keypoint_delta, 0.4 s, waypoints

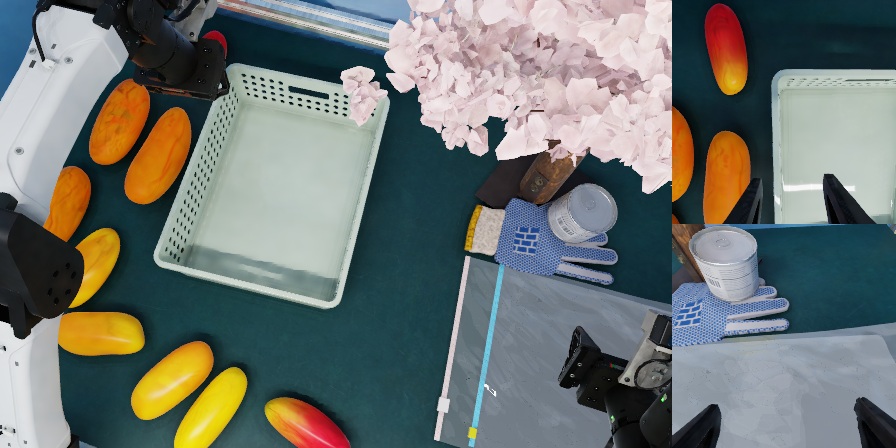R 365 703 102, 24 59 77, 95 1 -31, 92. L -177 607 439, 17 94 30, 97 -10 -23, 43. Camera 762, 0 93 36, 100 0 0

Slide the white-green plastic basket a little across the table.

R500500500496500501504500499 L499514509494503499503501497
